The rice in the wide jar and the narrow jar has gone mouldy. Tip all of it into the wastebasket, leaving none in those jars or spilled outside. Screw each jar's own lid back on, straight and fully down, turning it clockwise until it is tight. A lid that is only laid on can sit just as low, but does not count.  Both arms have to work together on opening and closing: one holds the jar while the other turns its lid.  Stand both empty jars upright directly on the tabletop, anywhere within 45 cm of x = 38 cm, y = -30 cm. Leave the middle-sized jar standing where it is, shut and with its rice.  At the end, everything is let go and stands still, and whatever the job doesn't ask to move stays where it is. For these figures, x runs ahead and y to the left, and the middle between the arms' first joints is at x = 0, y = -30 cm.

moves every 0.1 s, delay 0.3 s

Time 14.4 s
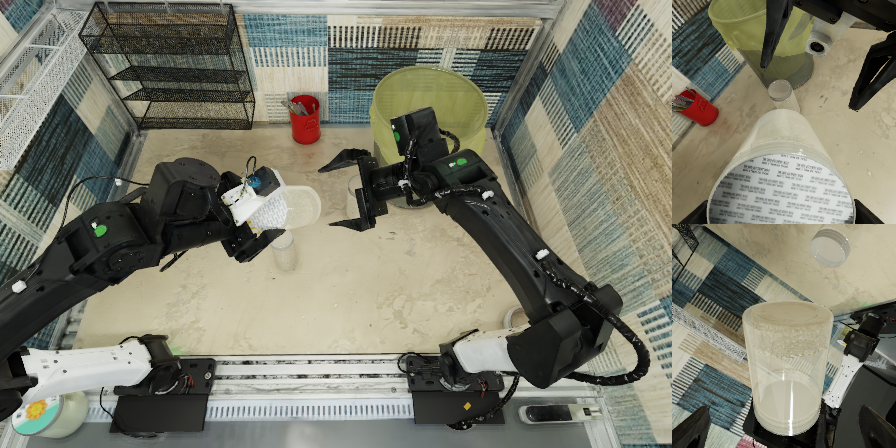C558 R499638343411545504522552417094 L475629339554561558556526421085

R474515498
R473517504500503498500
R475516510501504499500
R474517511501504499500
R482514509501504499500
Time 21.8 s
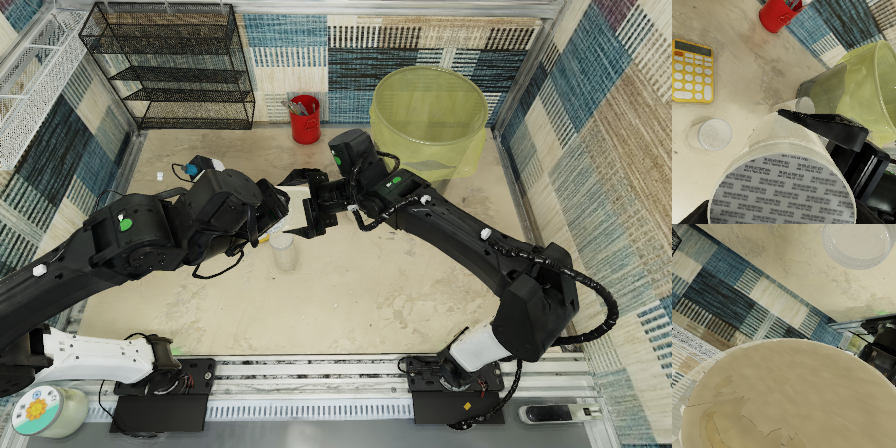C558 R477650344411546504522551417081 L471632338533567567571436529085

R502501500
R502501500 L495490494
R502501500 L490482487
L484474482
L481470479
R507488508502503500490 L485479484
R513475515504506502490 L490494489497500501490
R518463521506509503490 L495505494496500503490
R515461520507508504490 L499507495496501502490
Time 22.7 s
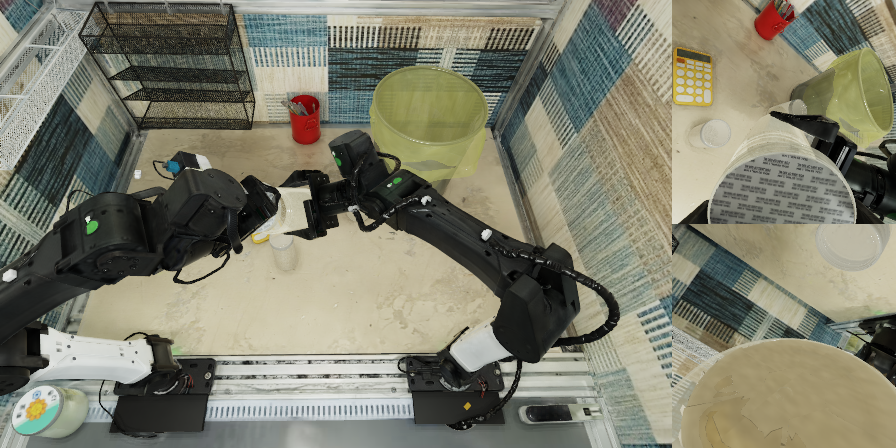C558 R478650343412547504523549416081 L467622333534563570569433527085

R516459521508508504490 L500506495496501502490
R519463523507509503490 L501505495496502501490
R523464528506511502490 L502504495496502501490
R519469523506509502490 L503503496497502500490
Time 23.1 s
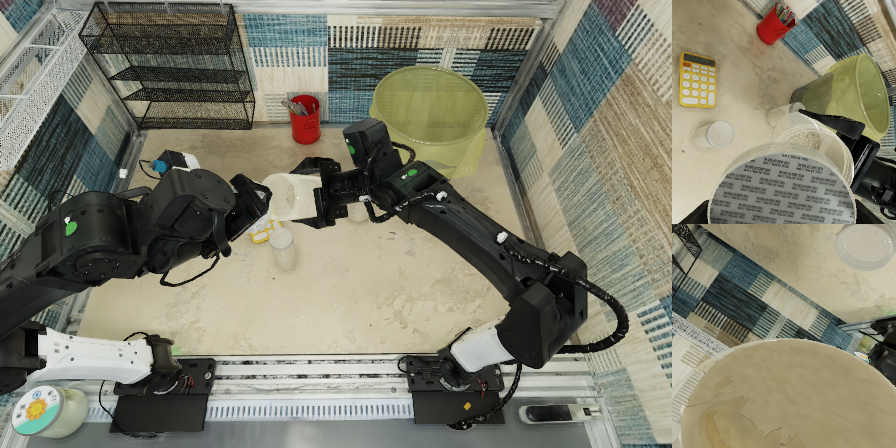C558 R483642347411544511516553417081 L465622333532564570569434528085

R520469523506509502490 L504501497
R523469524507509502490 L503500498
R527467529507511502490 L502500499
R522471524507508502490
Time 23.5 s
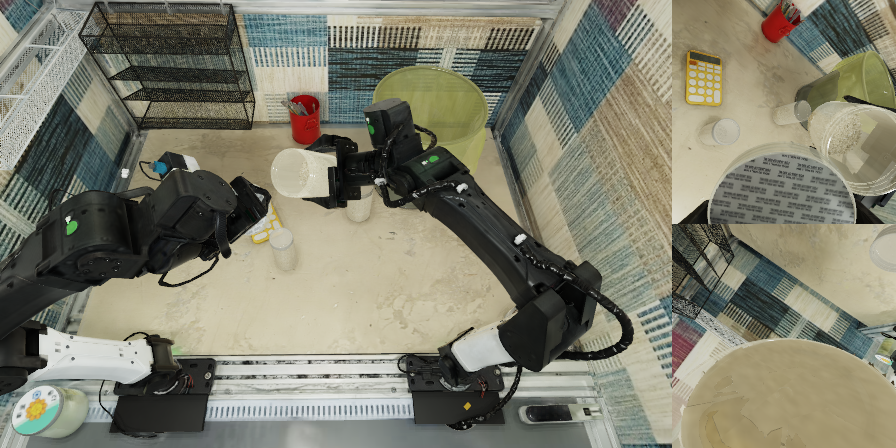C558 R489634354412542521507556418081 L465623332532566568571435529085

R522472523508508502490
R524474525508508501490
R529472529508509501490
R522474525508507501490
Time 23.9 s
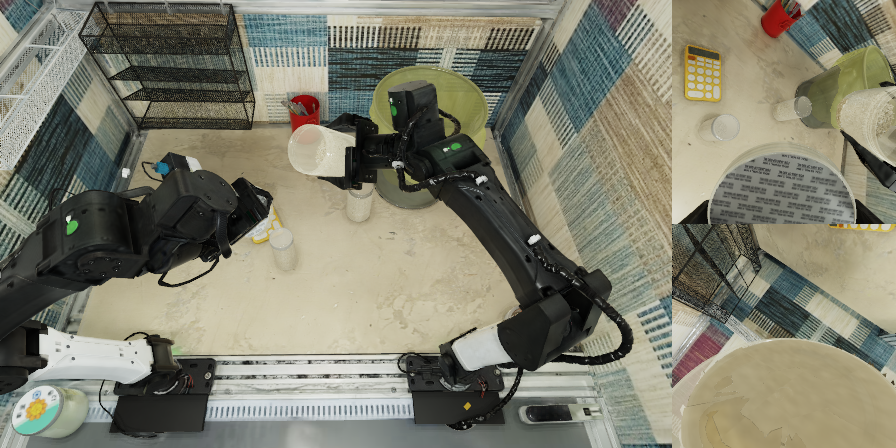C558 R496628361413540530499559419081 L465623332533566567571435529085

R521478526508506501490
R522484528506506501490
R527485533506507501490
R522487530506507501490
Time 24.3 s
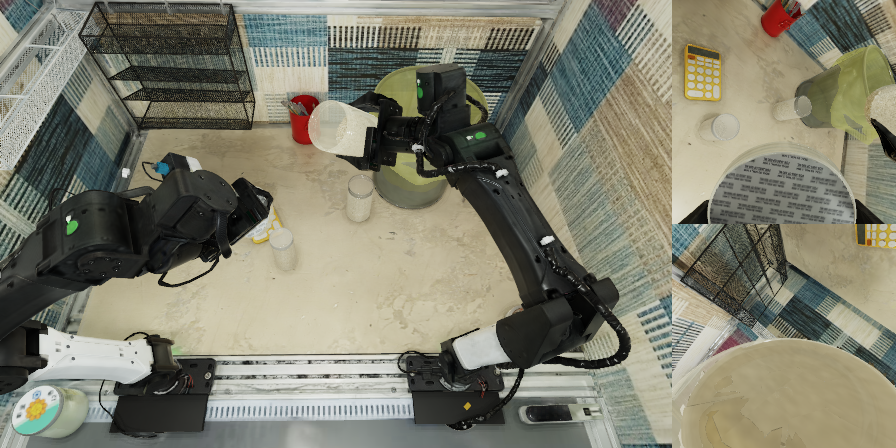C558 R506621369417536542490564424081 L465623331533567567571435529085

R521488530506506500490
R523488532507506500490
R527485537509507501490
R524488533508507500490
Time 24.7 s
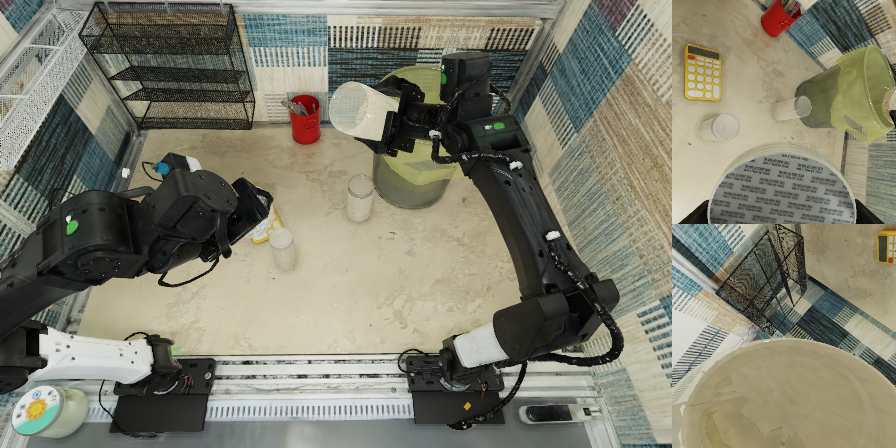C558 R515618376421535550483566427081 L465623331533567567571435529085

R523488533509507500490
R524486535510507500490
R529485539511508500490
R526486536511507500490
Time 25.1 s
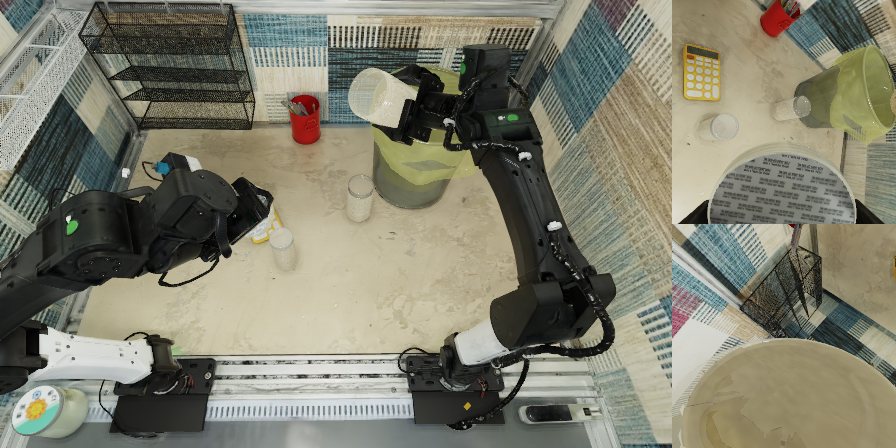C558 R523617384425533557477567430081 L465623332533566567570435529085

R526488536511507499490
R526488536511507499490
R531488540512508499490
R527488536511507499490
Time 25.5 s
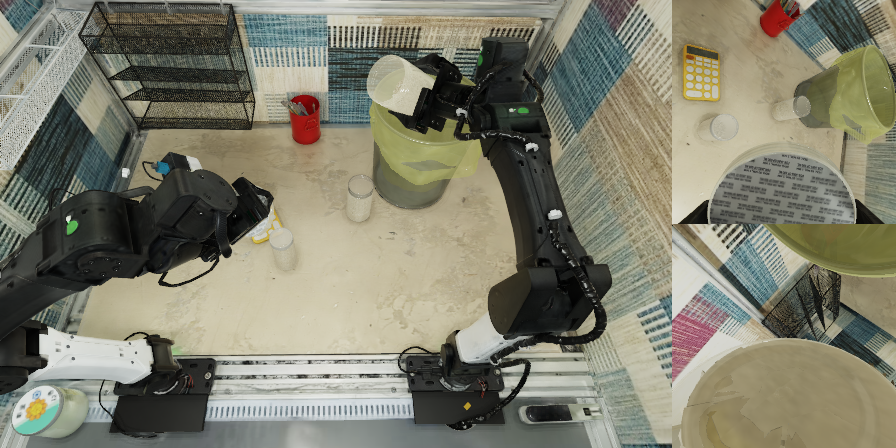C558 R532617392430531565471570435081 L466623332533566567570435529085

R527490536511507499490
R528490537512507498490
R532491539513509498490
R529491535512508498490
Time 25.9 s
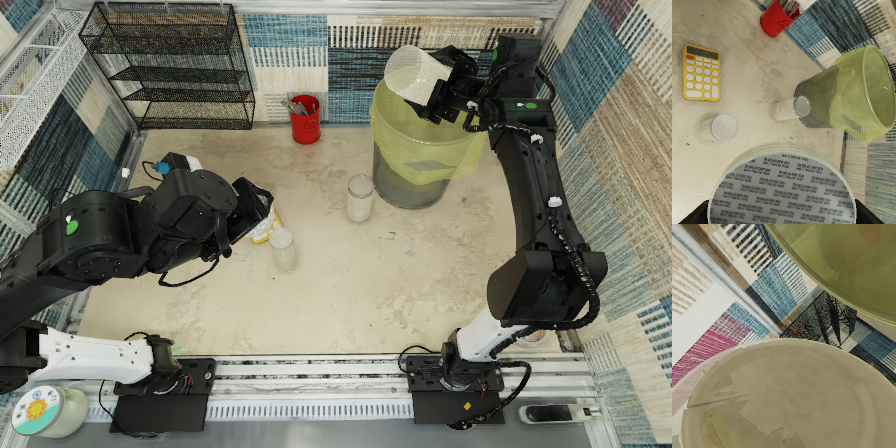C558 R541618400436528571466573440081 L465623332533566567570435529085

R526492533511508498490
R523492530510507498490
R522492529510507497490
R521492527509507497490
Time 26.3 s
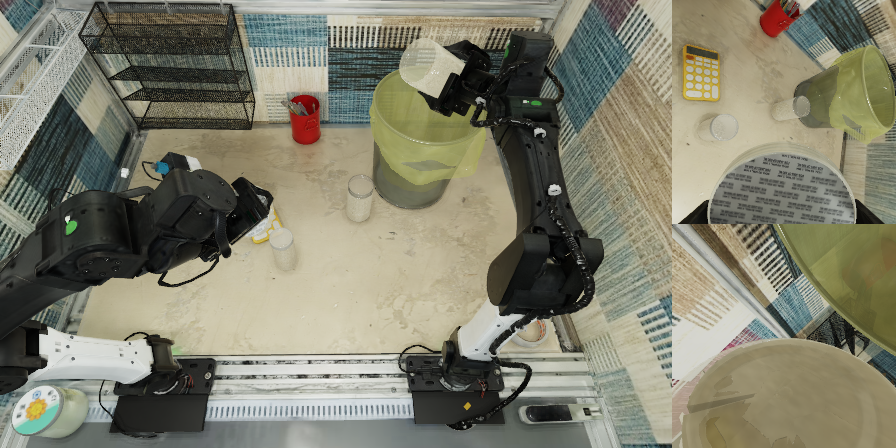C558 R549619408441525576463576446081 L465623332534566567570435529085

R519491524509506498490
R516490521509506498490
R515490520509505498490
R514491520508505498490
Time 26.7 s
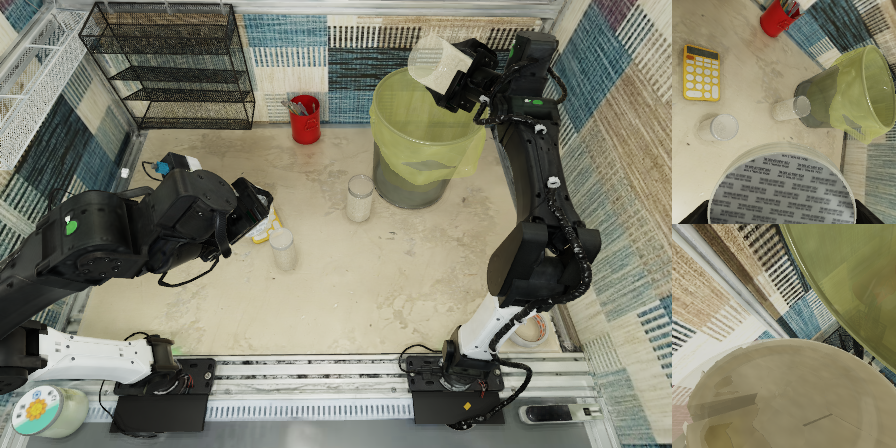C558 R553620413444524579461577450081 L465623332533566567570435529085

R514493520507505498490
R515494520507506498490
R514493518507505498490
R511490516513502488490
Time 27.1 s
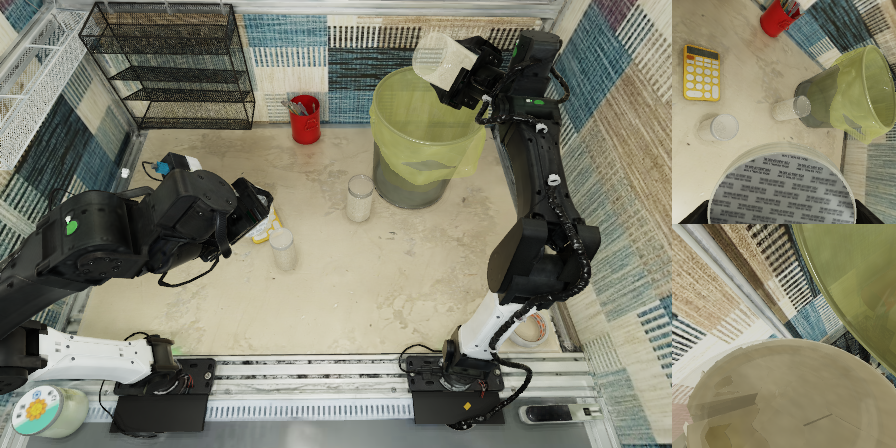C558 R556620415446522581461579452081 L465623332533566567570435529085

R509491515518499478490
R508492514525496465490
R508491513530494456490
R508491513533492451490
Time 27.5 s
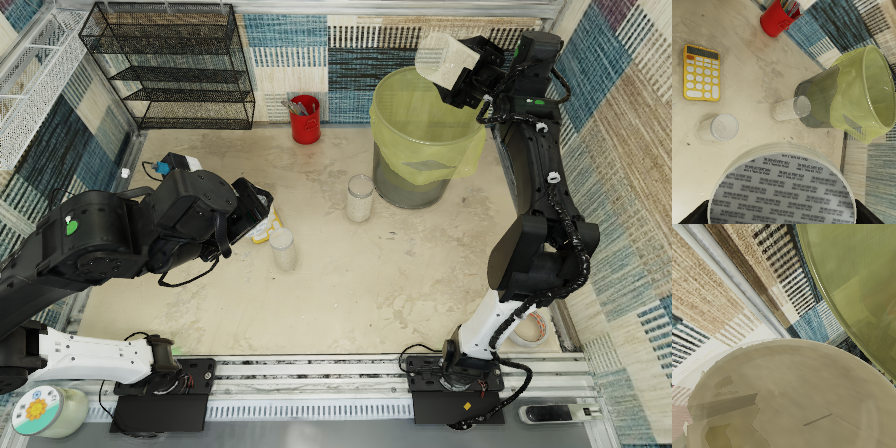C558 R557621416447522582466583456081 L465623332533566567570435529085

R507491513535492448490
R508491513535492448490
R507491513534492448490
R507491513533492450490
